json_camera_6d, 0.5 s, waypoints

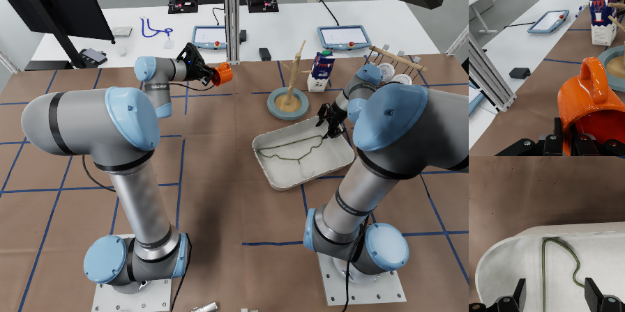R 364 -104 1060, -21 49 84, 29 85 -43, 61. L -87 -341 1022, 62 -23 75, 52 83 -18, 10. Camera 940, -2 -51 -86
{"right": {"position": [0.364, -0.104, 1.060], "rotation": [0.933, -0.159, 0.324, 0.294, 0.855, -0.428], "gripper": 0.061}, "left": {"position": [-0.087, -0.341, 1.022], "rotation": [0.581, -0.500, -0.642, 0.522, 0.834, -0.177], "gripper": 0.010}}

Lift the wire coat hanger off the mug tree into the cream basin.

{"right": {"position": [0.351, -0.189, 1.001], "rotation": [0.933, -0.157, 0.323, 0.292, 0.855, -0.428], "gripper": 0.059}, "left": {"position": [-0.086, -0.341, 1.022], "rotation": [0.581, -0.501, -0.641, 0.523, 0.834, -0.177], "gripper": 0.000}}
